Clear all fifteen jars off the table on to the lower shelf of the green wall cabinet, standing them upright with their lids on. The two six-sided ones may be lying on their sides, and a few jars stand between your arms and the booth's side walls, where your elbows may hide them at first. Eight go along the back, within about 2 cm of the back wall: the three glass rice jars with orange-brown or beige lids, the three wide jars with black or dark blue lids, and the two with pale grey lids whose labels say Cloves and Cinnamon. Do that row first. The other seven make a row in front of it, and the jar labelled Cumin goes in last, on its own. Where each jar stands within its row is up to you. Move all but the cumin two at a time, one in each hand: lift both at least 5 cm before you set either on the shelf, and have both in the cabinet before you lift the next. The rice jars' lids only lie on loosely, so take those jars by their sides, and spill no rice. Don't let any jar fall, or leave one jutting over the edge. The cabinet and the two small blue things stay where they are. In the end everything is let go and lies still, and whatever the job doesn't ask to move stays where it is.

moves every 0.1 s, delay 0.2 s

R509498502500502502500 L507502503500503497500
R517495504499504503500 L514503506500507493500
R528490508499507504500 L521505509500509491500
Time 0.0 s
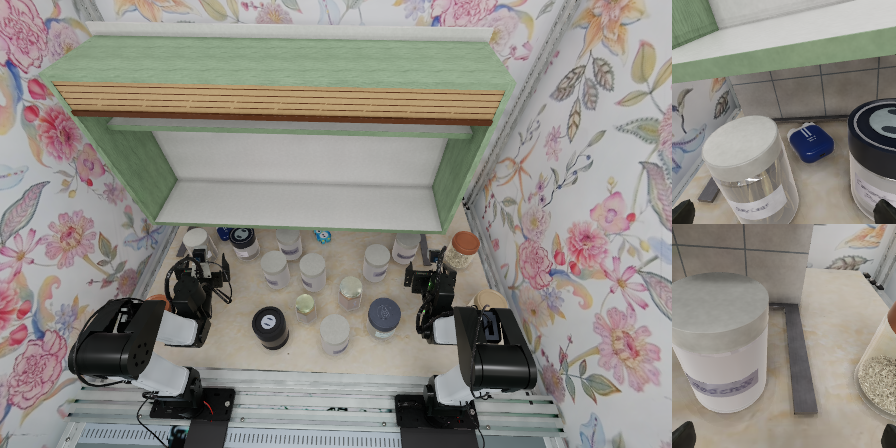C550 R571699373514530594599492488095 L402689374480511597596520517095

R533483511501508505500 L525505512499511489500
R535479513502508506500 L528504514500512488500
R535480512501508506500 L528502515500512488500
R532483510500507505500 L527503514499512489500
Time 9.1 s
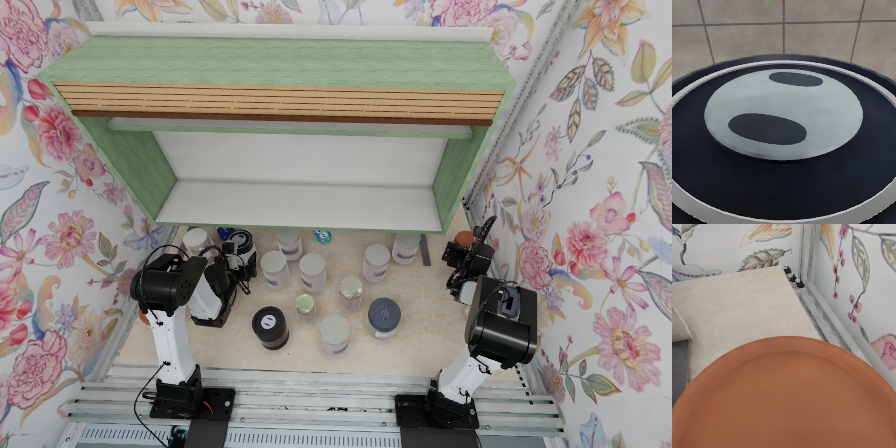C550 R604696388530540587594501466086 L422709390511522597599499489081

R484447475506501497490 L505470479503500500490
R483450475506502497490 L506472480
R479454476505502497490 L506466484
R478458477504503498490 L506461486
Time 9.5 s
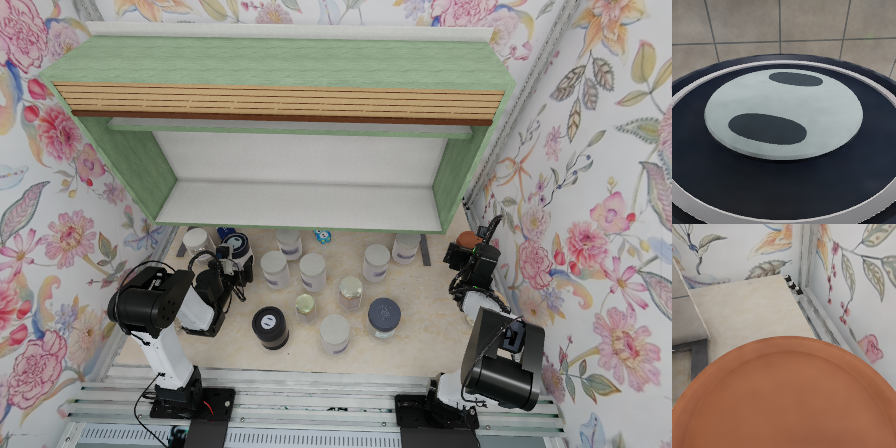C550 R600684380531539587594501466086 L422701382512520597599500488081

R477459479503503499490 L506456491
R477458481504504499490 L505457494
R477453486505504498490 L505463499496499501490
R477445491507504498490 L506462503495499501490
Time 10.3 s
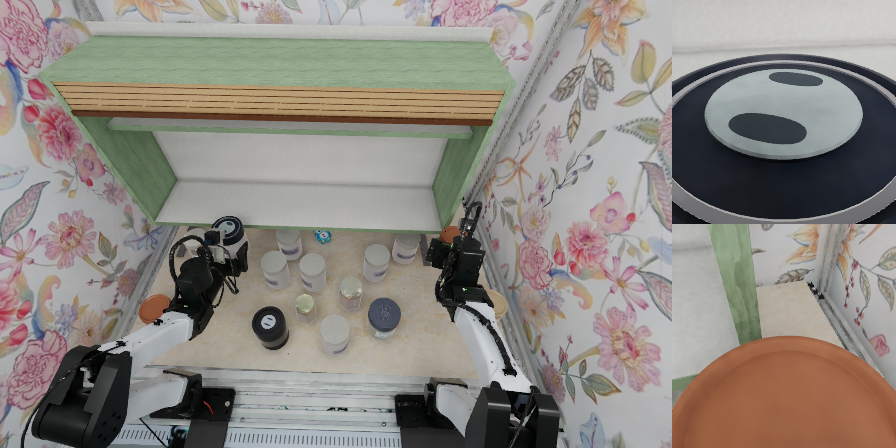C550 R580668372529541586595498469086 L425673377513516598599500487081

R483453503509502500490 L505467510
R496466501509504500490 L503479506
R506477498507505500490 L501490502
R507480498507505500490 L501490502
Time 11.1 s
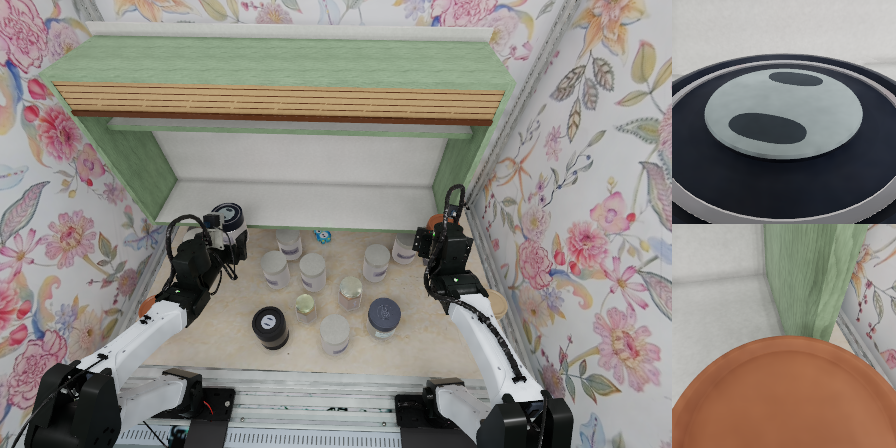C550 R571658373529540587595497470086 L427664379512521597599501487081

R501478501508501501490 L500489502504499499490
R500482501507500501490 L500493501
R500489501504500501490 L500495501
R499497501 L501496501
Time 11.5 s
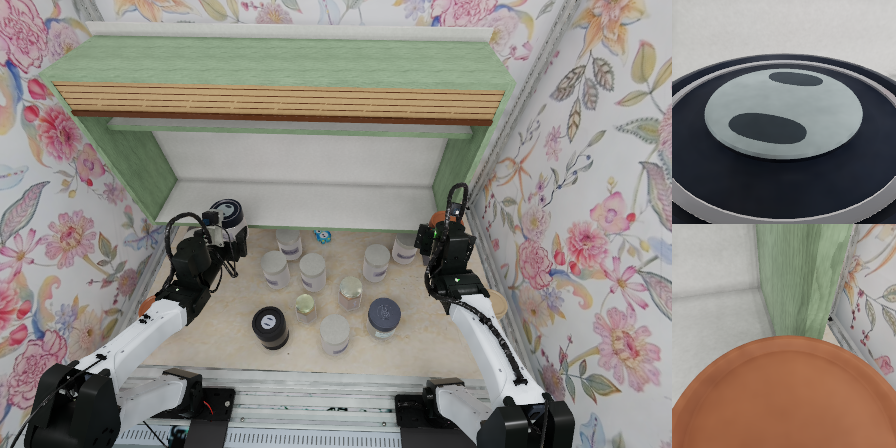C550 R571654373531536588595498468086 L427661380511519598599501488081

R499503501 L501497500
R499505500
R499505500
R499505500
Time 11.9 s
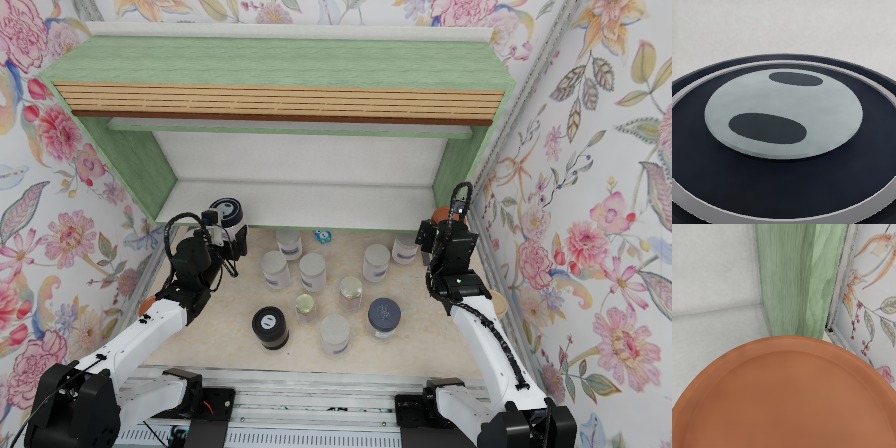C550 R571651373531533589595500468086 L427660380511517598599501489081

R500505500
R500505500
R499505500
R499505500
R499505500
R492500507499501500490 L501495509
R485495513499502500490 L502490519
R479492523 L503490530
R477489528 L503497535
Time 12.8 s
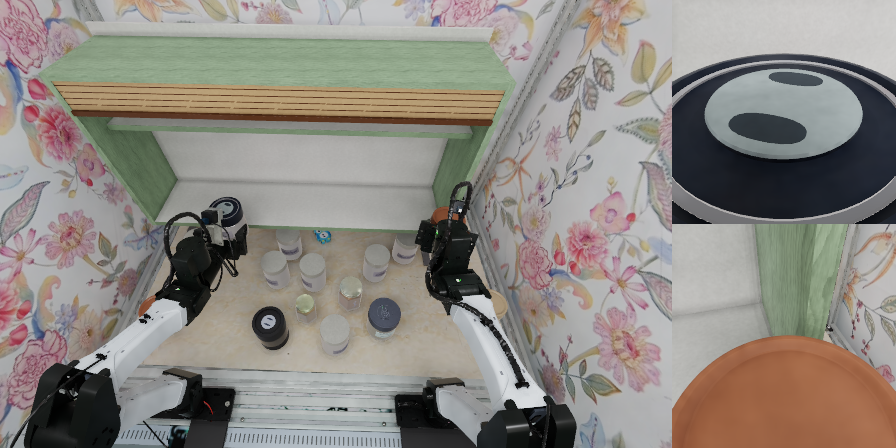C550 R571651374531534589595500467086 L428658381511516598599500488081

R483491532500504499490 L502505536
R488494534500504499490 L503507537
R494495535501505499490 L501503538
R498495536501504499490 L500500538
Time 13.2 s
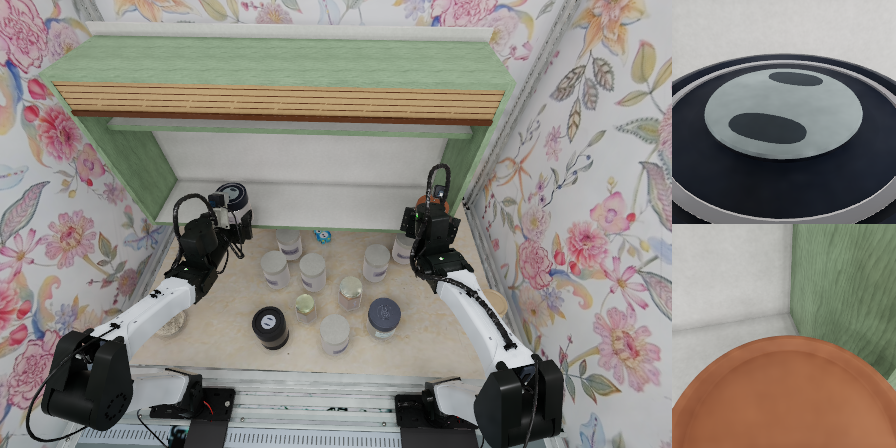C550 R562650385530535589595499468086 L430656392511517598599501488081

R501493537502504499490 L500499538500499500490
R502491539503504500490 L500500538
R503491540503504500490 L500502538
R505491540503504500490 L499505538
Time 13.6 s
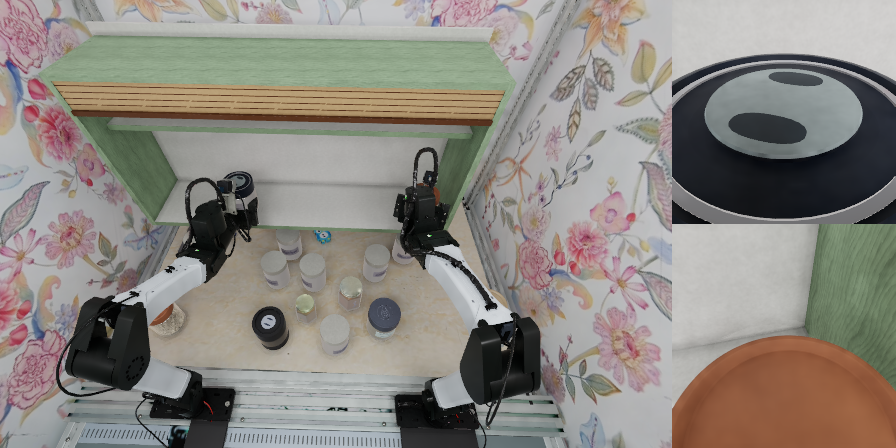C550 R560651397531537587594498467086 L432656404511517598599500489081

R507493539503503500490 L498507537
R507495535503503500490 L498508534
R506496527502502499490 L497509526
R505499522 L497514520
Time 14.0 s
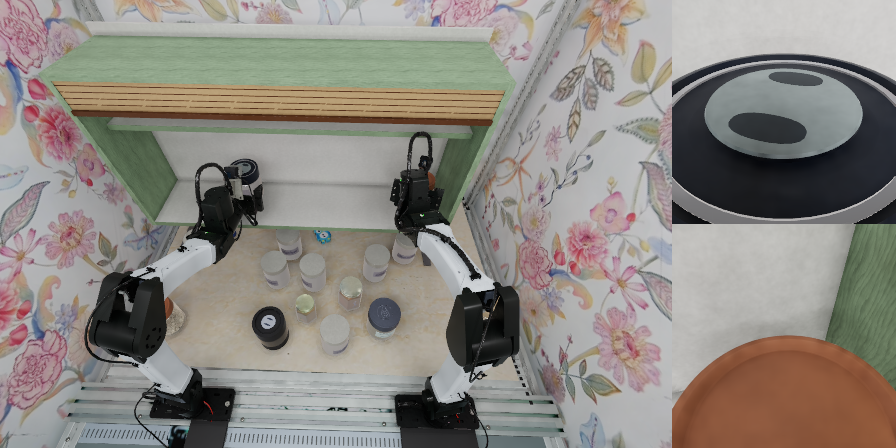C550 R560650410533536587594498465086 L434655416510515598599500490081

R506500518 L496518516
R507501517 L496521516497500500490
R506501516 L496520514
R505499513 L496516512
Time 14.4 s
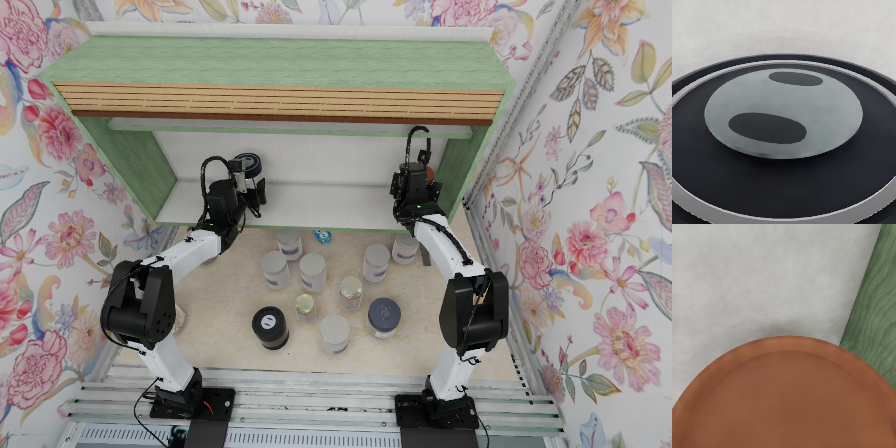C550 R561652417534536587593498464086 L435656422510515598599500490081

R503499510 L495512509
R503499508503500499490 L495509508
R504502508 L495510508
R505504508 L495513508
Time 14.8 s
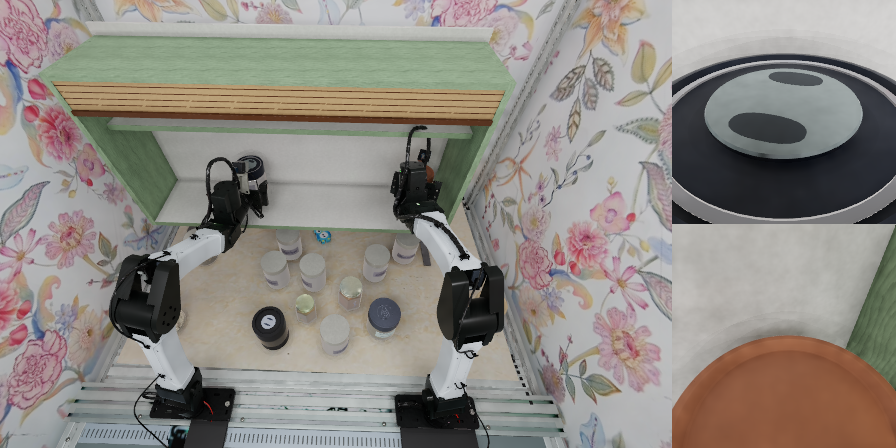C550 R562654420535536587593499463086 L435659424510517598599500490081

R505504506 L495513507
R504504504 L495511506
R503504503 L495509505
R503505503 L495508504
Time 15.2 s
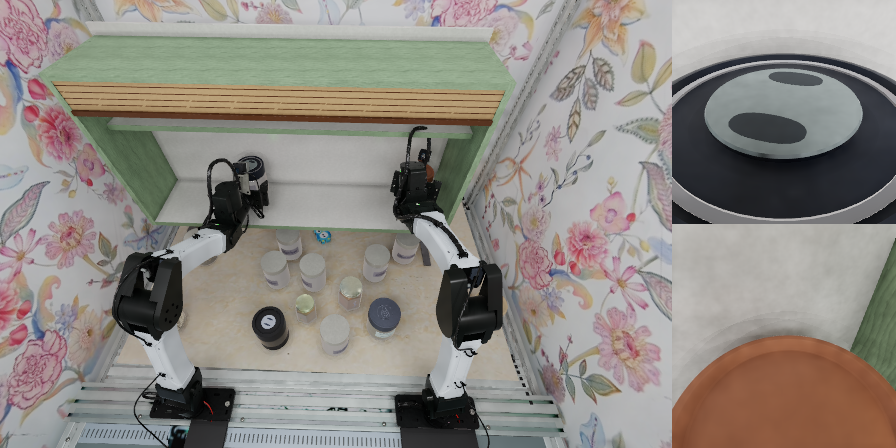C550 R562654421535535587593500463086 L435661426510516598599500490081

R503505502 L495508504
R503505502 L495509504
R503505501 L495508503
R502505501 L498505502
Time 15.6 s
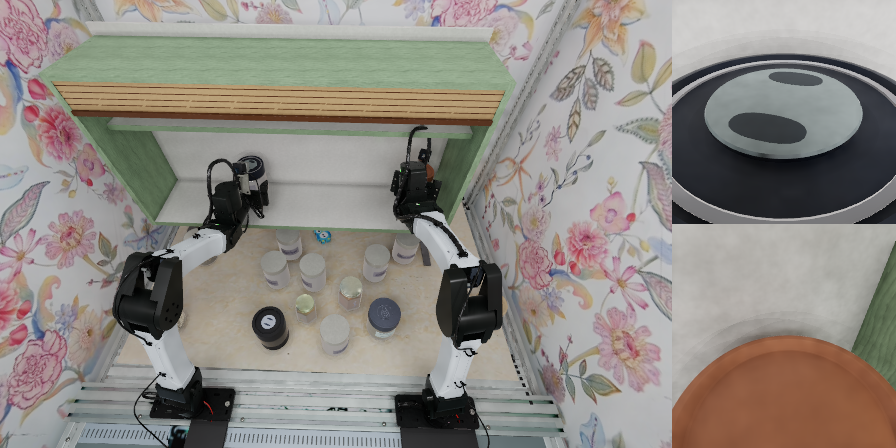C550 R563654422535534587593500463086 L435661426510516598599500490081

R501505500
R500504500
R500504499
R500504499
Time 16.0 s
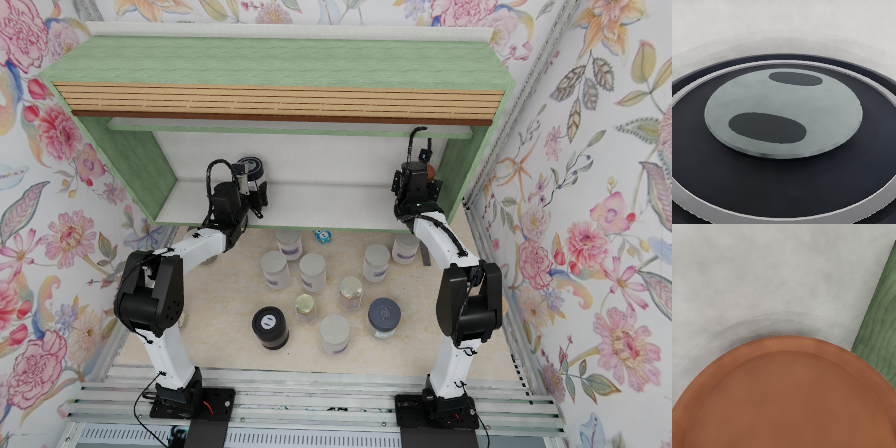C550 R563654422535533588593499463086 L434663427510517598599500490081

R500504499
R500504499
R500504499
R500504499
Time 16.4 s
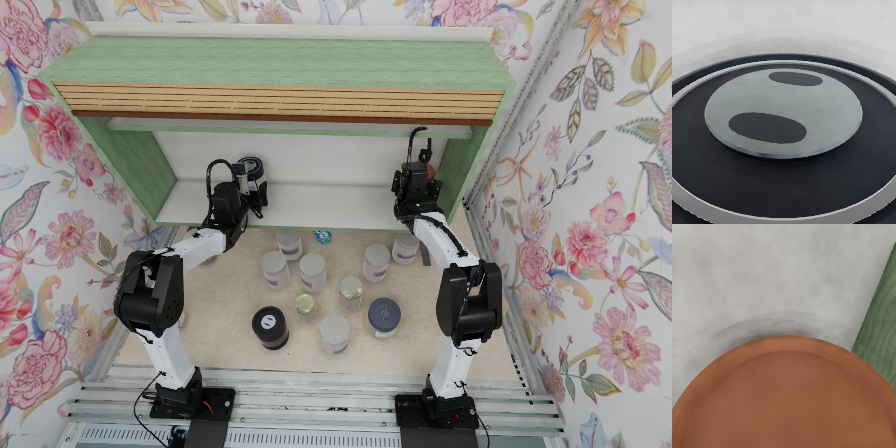C550 R563654422535533588593499463086 L434662427510517598599500490081

R500504499
R500504499
R500504499
R500503499498500500514 L500502500499500500515
R500503499498500500509 L500501500499500500515
R500503499498500500508 L500502500499500500514
R500503499 L500505499
R500503499 L500509498
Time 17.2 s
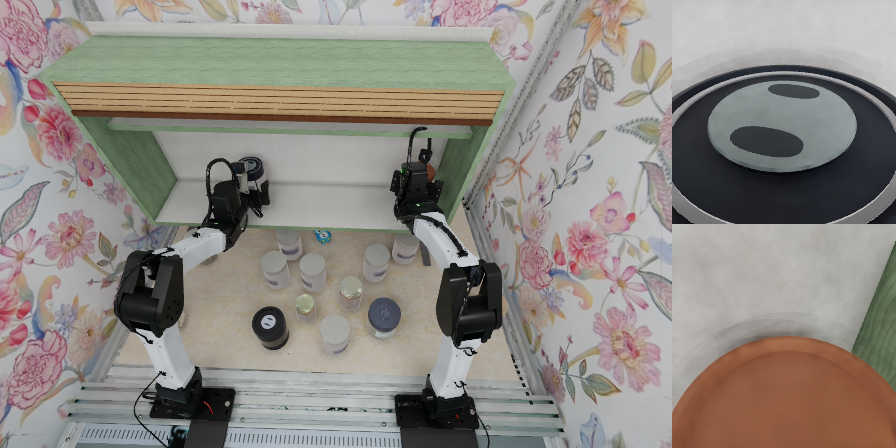C550 R563654422535533588593499463093 L434661427510515598599500490094

R500503499 L499509498497500501500
R500503499 L500509498
R500502499 L500509498
L500509498
L500508498
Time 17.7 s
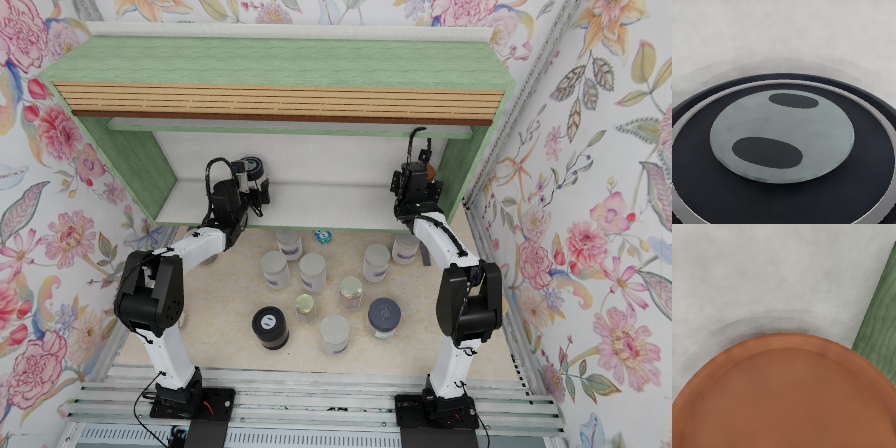C550 R563655422535534587593499463093 L434660427510515598599500490094

L500508498
L500506498
R500498501 L500504499
R500498501
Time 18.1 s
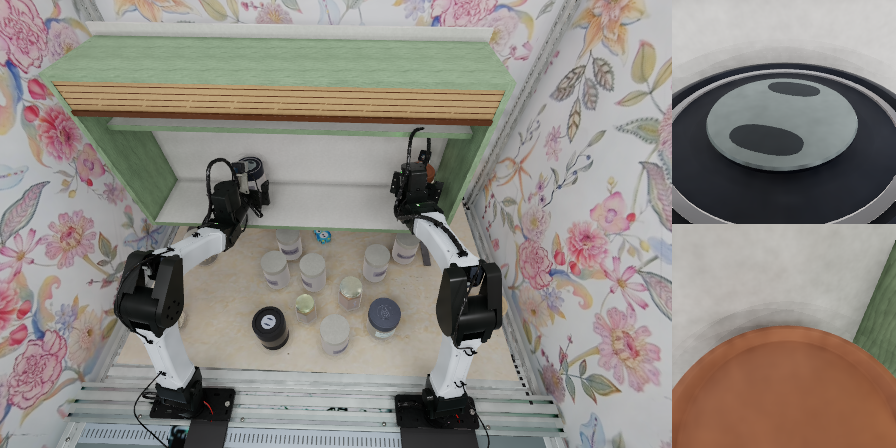C550 R563655422535535587593498463093 L434662427510517598599500490094

R500498501
R500498501
hold
hold
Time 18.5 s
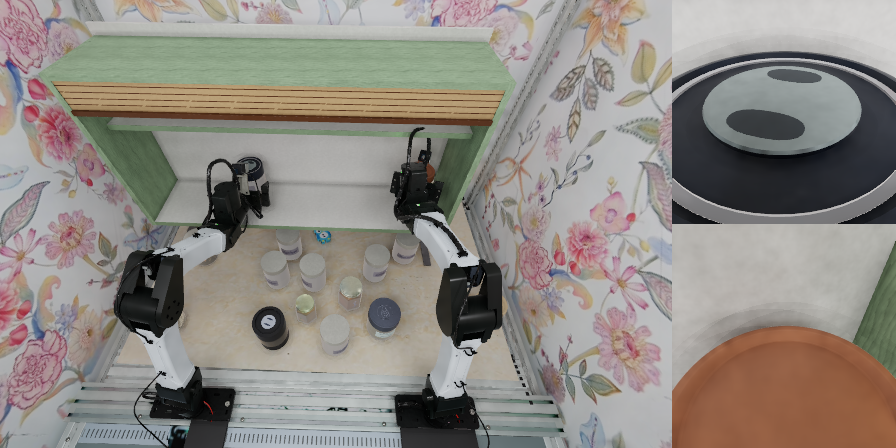C550 R563655422535535587593498463093 L434663427510517598599500490094

hold
hold
R497495491 L499495490
R495490482500501500500 L497491480500499500500
R492483471 L494484469500497500500
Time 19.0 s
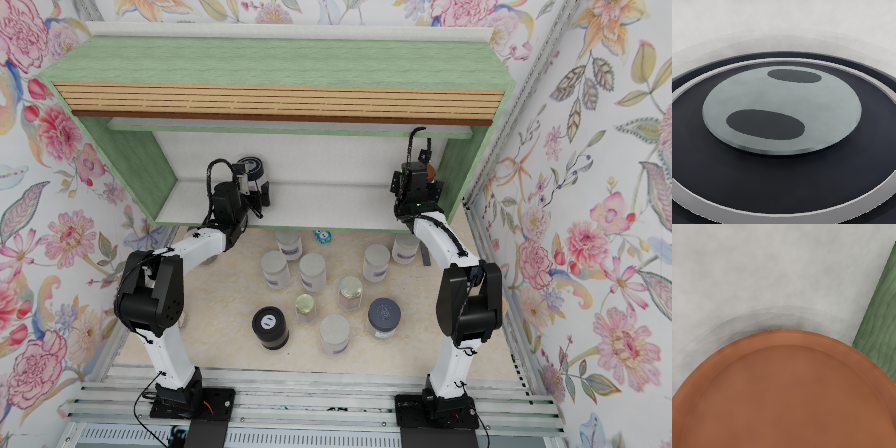C550 R563655422535534587593498463093 L434663427510518598599500490094

R490477461 L492469463503496499500
R490478454500502501500 L495465459503494499500
R491485451500503501500 L500473458502492499500
R498501450498504501500 L506488458498492499500
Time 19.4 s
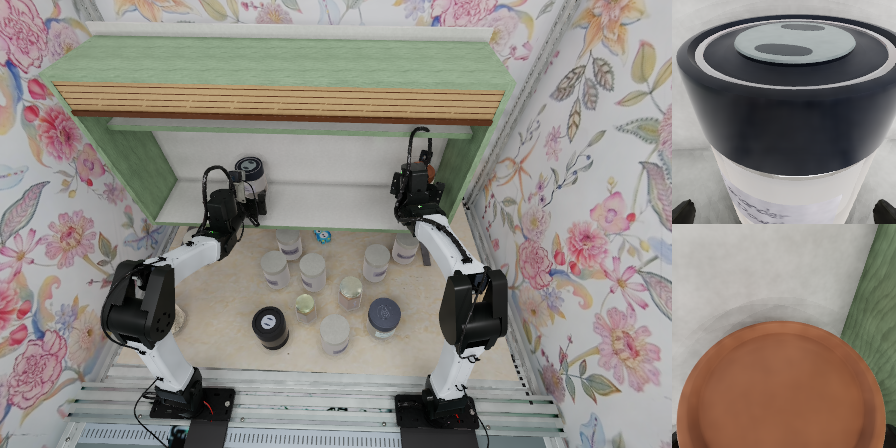C550 R563652418535535587593498463093 L432665419509522597600501491094

R502513451496504501500 L507500459496491499500
R504519453495504501500 L505506459495490498500
R505519454495504501500 L503506459496490498500
R507517455496503501500 L503504459496490498500
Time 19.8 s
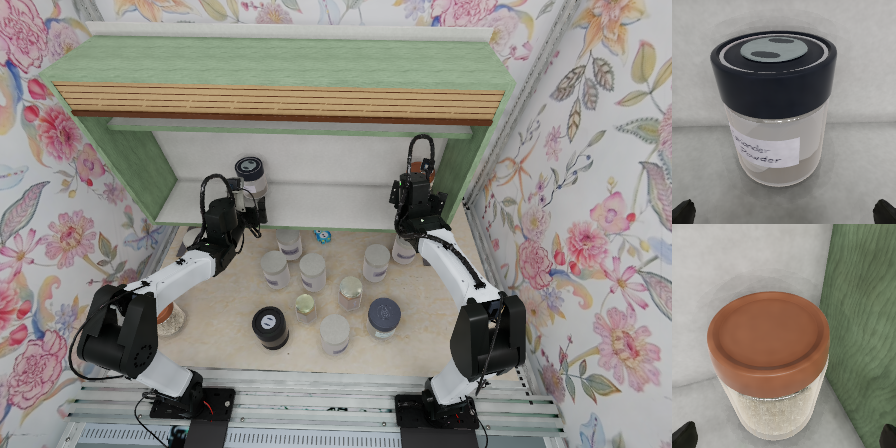C550 R560649403535536587593500462093 L435660405504522597600502496094

R509517455497503500500 L503503460497490498500
R514518457497503500500 L503504460497490498500
R516519458497502500500 L502506460497490498500
R520520461497502501500 L502508460497490498500
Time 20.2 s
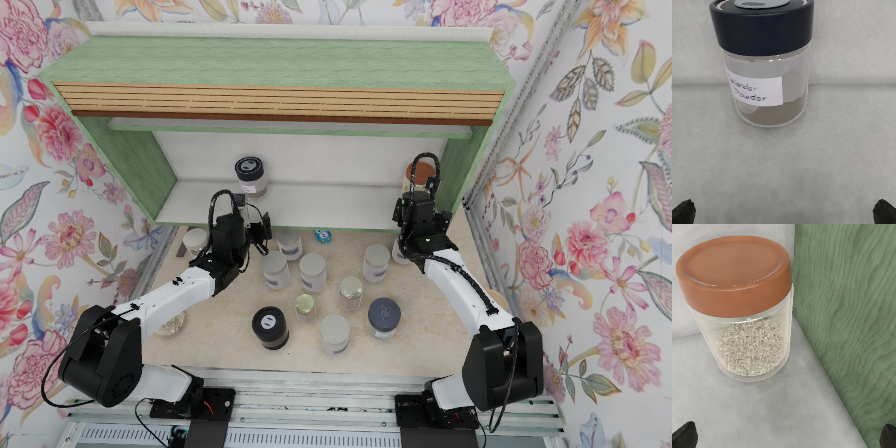C550 R562654390536539584592499461093 L438663392499527596600502501094

R521521462496502501500 L501508460498489497500
R523521463496502501500 L501508459498490497500
R521522464496501501500 L500508459498490498500
R520524463496500501500 L499508460499490498500
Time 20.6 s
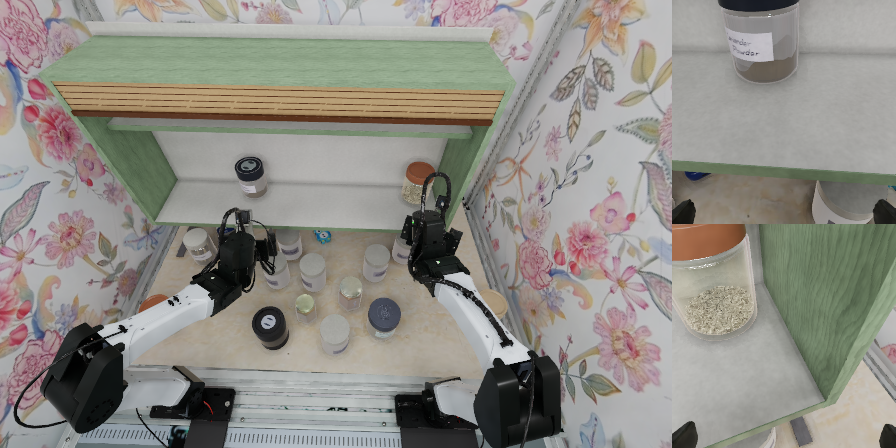C550 R567659378538541583591499459093 L442667379495531595600501505094

R520524464496500501500 L499509460499490498500
R520525464495500500500 L499510460499491498500
R519525465495499500500 L498510459499491498500
R518527465495499500500 L497510459500492498500
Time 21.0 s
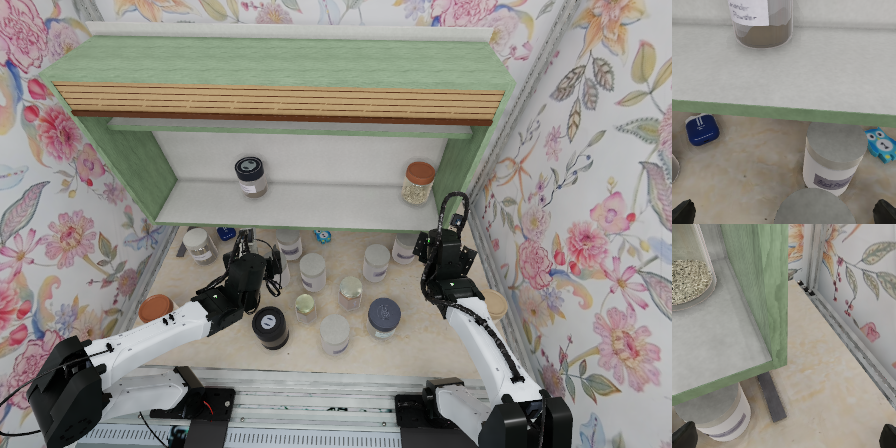C550 R575664368539543581590501456093 L446670366492533594600500508094

R518528465495499500500 L497510460501492498500
R517528465494499500500 L496511460501493499500
R516528466494499500500 L496511461502494499500
R515529466494500500500 L495511460503496499500
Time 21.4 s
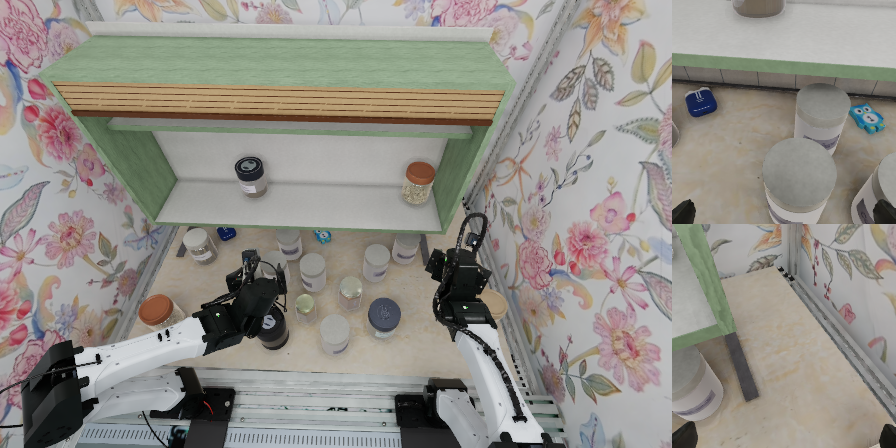C550 R582669357541545579588501453093 L450674353493534594600498508094

R514532466494500500500 L494511461504496499500
R514533466494500501500 L494511462505498498500
R514533467494500501500 L494510463506499498500
R513532469494500501500 L493511465506501499500
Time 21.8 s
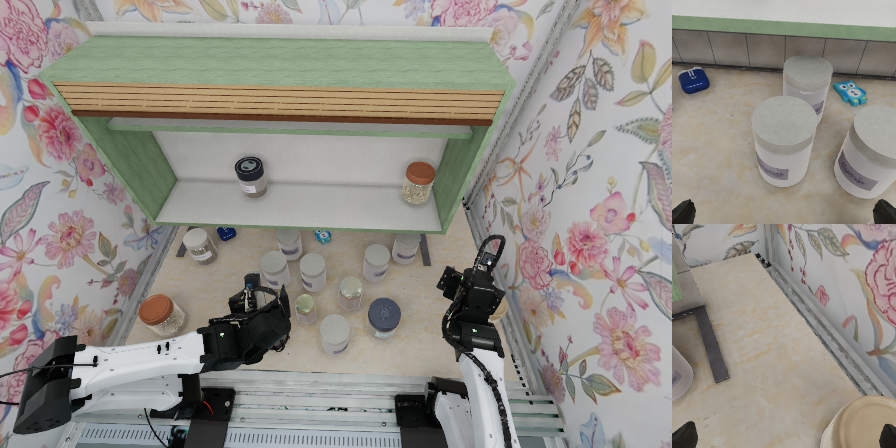C550 R590674346544546577586501449093 L454679340497534594600496505094

R509530473495499501500 L493509469506501500500
R504527479495498501500 L490507476506500500500
R502524483495499501500 L490504483507501502500
R501520486496499501500 L490500488507501503500
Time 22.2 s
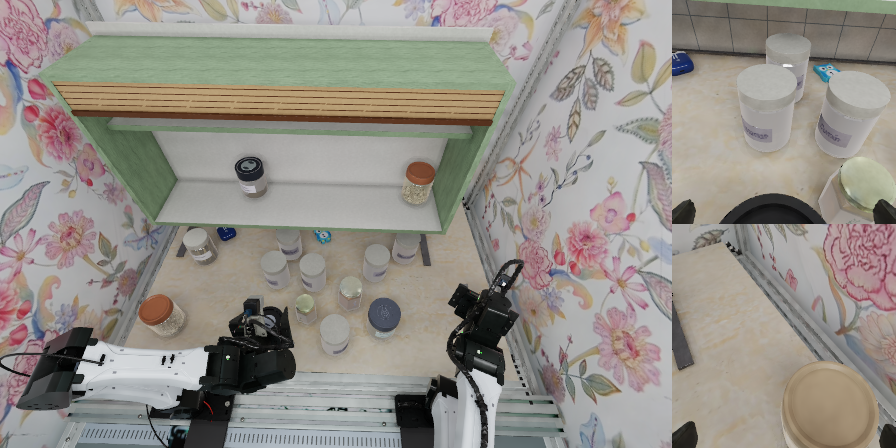C550 R596679336549547573583501444093 L456684328505533594600493497094

R502519487496500501500 L491499490507502505500
R502518488497500501500 L493498492506502506500
R501517490497500501500 L493497494506502506500
R500516490497500501500 L492496495506501506500
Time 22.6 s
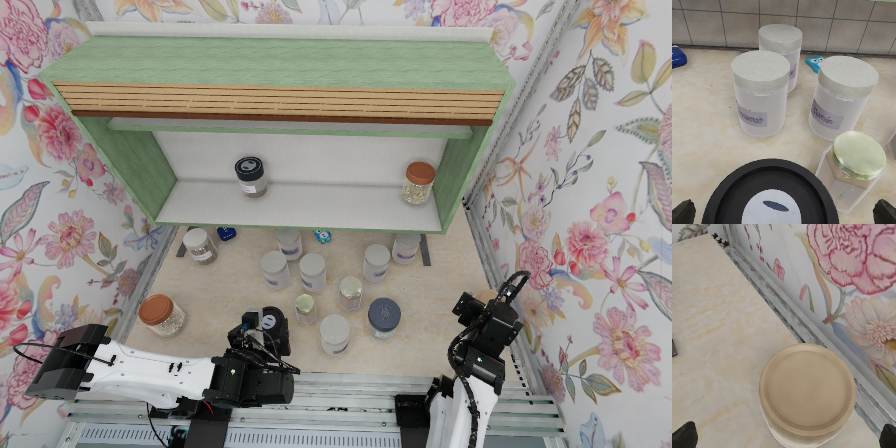C550 R599682332551548571581501442093 L457686323509532594600493493094

R500516491497500501500 L493496495506502506500
R500516491497500501500 L494497495506502506500
R499516492 L494495497506502505500
R498514495 L493494499506501505500
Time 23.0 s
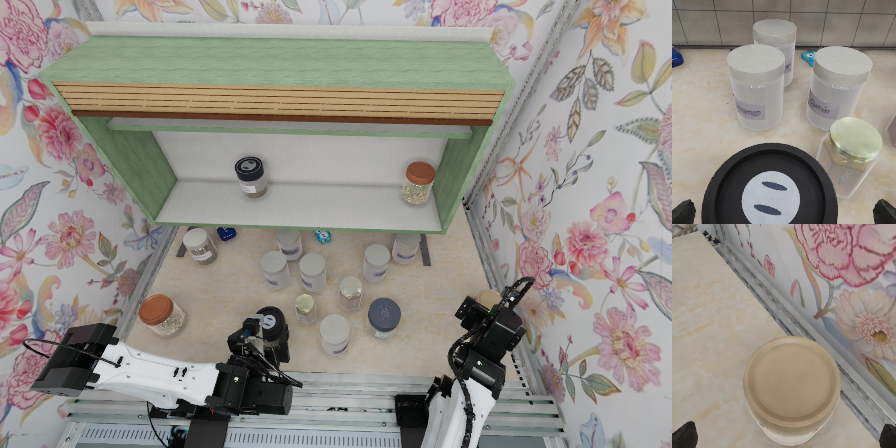C550 R600683329553548570580501439093 L457688320511531594599495490094

R496513497 L493493501506500505500
R495512498 L493492502506500504500
R496512498 L493492502506500504500
R496512498 L494492502506500504500
